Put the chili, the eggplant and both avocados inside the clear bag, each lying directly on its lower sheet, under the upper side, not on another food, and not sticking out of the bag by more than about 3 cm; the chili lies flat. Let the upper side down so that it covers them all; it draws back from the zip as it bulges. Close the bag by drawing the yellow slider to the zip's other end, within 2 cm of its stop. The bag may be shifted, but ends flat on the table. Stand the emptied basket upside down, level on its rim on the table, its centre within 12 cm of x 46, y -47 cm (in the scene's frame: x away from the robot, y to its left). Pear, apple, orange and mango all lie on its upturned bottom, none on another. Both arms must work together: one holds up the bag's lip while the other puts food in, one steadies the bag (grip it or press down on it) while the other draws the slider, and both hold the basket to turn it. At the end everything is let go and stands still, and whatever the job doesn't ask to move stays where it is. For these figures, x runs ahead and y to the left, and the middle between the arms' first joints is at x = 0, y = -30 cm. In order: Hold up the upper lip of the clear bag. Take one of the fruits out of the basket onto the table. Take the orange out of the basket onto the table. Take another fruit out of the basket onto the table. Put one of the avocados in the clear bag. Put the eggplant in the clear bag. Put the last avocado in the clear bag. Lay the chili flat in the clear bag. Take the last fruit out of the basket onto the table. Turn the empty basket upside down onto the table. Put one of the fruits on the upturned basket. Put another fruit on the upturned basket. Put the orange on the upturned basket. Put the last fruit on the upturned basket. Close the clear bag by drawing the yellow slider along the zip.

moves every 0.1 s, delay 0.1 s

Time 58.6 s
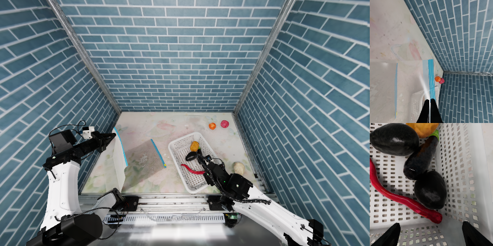C550 R542676302494582557590480539077 L405628336545540580536410525003

R493500510507497503500
R494500509507497503500
R495501508506498502500
R496500506505498501500
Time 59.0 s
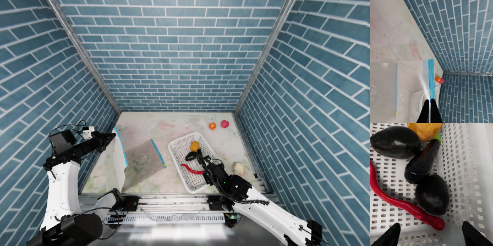C550 R541677304491580559590481540077 L405628336545540580536410525003

R498500505504498500500
R500499504503498499500
R501499503503498499500
R501499502502498498500
